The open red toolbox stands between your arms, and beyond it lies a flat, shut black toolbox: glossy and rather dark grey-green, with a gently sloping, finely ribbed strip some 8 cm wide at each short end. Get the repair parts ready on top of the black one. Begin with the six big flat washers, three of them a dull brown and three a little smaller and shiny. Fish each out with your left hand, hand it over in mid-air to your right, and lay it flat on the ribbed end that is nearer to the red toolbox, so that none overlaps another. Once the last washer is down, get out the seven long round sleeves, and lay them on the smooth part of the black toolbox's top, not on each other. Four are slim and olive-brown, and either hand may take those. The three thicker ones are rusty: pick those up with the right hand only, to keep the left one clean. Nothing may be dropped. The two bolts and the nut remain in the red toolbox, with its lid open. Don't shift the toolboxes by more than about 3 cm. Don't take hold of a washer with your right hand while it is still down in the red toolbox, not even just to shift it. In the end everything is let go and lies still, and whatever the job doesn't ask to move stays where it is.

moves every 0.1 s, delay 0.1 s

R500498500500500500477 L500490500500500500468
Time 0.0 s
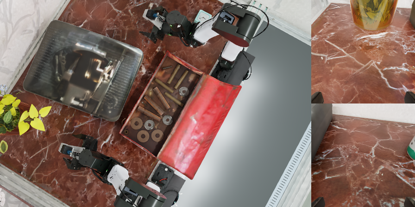C584 R486804368417543536537495593093 L408805239417547531536500593094

R500495500500500500477 L500480500500500500468
R500493500500500500488 L504466503499500498483
R500490500 L506455506498501497500
R499488501 L506468504498500496500
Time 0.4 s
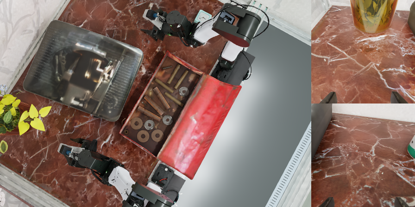C584 R487804368417544536537495593071 L408795239417546532536500593062

R498487501 L519484506496500491500
R498487501 L531498508493499487500
R497486502 L535496511493500487500
R496482502501499502500 L535491511494498489500
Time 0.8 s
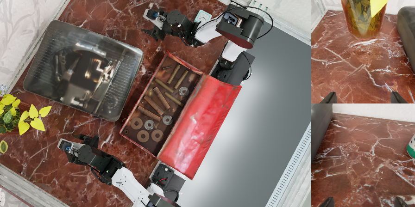C584 R487802368418544536537495593071 L416790245422553534540501591062

R496480501501498502500 L536495509494497489500
R496479500501496502500 L539501509493497487500
R496476498500493501500 L540503509492496487500
R497476497500491501500 L539501508492495487500
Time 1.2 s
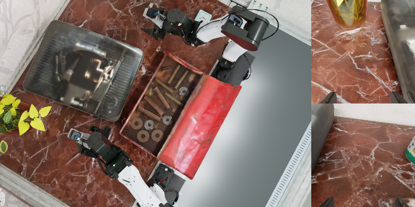C584 R487798368417543534536495593071 L428788251429563533543501590062

R497475494499490500500 L539501508492495488500
R497478490499488500500 L539503507492495487500
R498480488499487499500 L539506506491495487500
R498481488499487499500 L539506505490495487500
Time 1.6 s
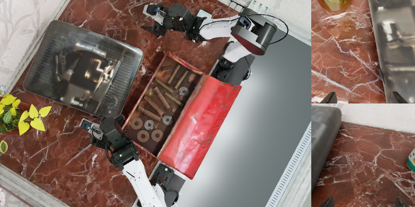C584 R486792367414543527528495596071 L441788258438572531545500589062

R499482487499486499500 L539505506490495487500
R498481486499486500500 L539503506490495487500
R499482486499486500500 L539503506490496487500
R499482485499486500500 L539503505490496487500
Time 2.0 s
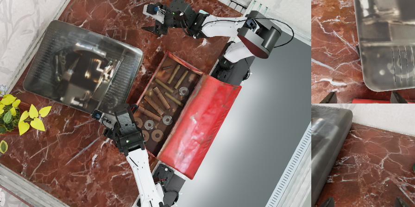C584 R486789364412544517517496598071 L454788265449582526547501589062

R499481485499486500500 L540504506490497487500
R499481485499486501500 L542504507490497486500
R499481484499486501500 L543504507490498486500
R500482484499486501500 L543504507489498485500
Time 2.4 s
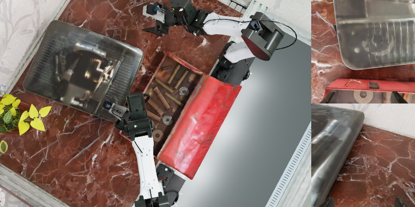C584 R486785362411545507506497600071 L467788271459589521548501588062

R500481483499487501500 L543504506489498485500
R501481483499487501500 L543503507489498485500
R501481483499486501500 L544503506489498486500
R501481483499486501500 L544503506489499486500
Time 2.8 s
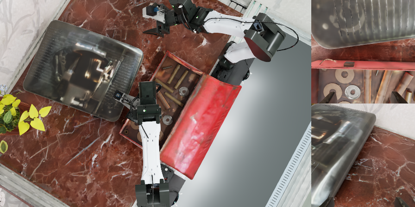C584 R486783358411546497495498600071 L480789278472595517549499587062

R502481483499486501500 L544503506489499487500
R502482481499486501500 L543503505488499487500
R503482481499487501500 L543503505488499487500
R503482480499487501500 L543503505488499488500
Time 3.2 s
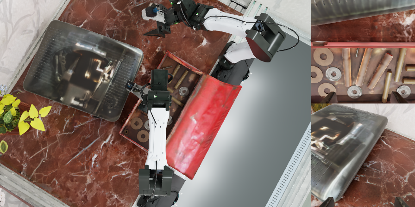C584 R486780354412546487484499599071 L494789285485598512551498586062

R503481480499486501500 L543503505488499488500
R503481479498486501500 L543503504488499489500
R503481478498486501500 L540503503489499490500
R503483478498487501500 L536503500489499492500
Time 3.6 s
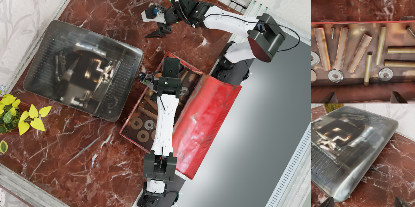C584 R486776351414546478475499597071 L508790292496600507552496586062

R504485480498489501500 L530502498489499493500
R503486481498490501500 L525502496490499495500
R503487483498491501500 L517503493490499496500
R502485484499492501500 L513503491491499497500
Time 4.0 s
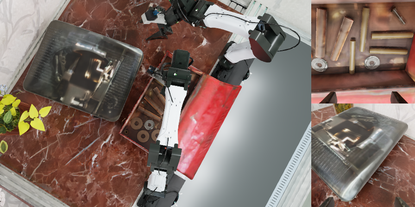C584 R487775348416546471468501595071 L517790296503600504552495585062

R502486485499493502500 L511503491491499498500
R502486485499493502500 L510503492492499499500
R502486486499493502500 L511503492492499499500
R502485487499494502500 L510503491492499499500
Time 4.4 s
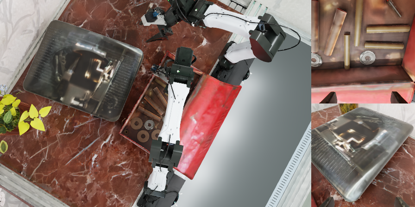C584 R487775346417547468465501594071 L520790297505600503552495585062

R502484487499494502500 L509503491492499499500
R502485487499494502500 L508503492492499500500
R502486488499494502500 L506504490493499500500
R502486490499495502500 L503504489493499501500
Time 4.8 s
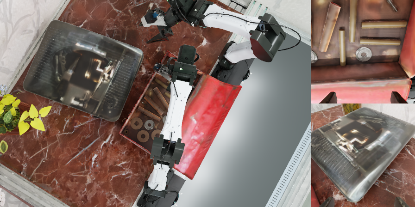C584 R487774345418547467463501593071 L523790298507600502552495585062

R502487491499496502500 L501504488493499501500
R502487491499496502500 L500504488493499501500
R502487492499496502500 L500504488493500501500
R501489493499497503500 L500504488493500501500
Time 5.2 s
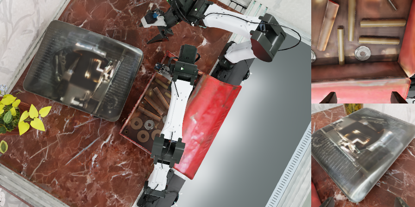C584 R487773344419547465461501592071 L523790298507600501552495586062

R501493495 L500504490494500501500
R501498497 L500502493496500501500
L500500496
R500502500
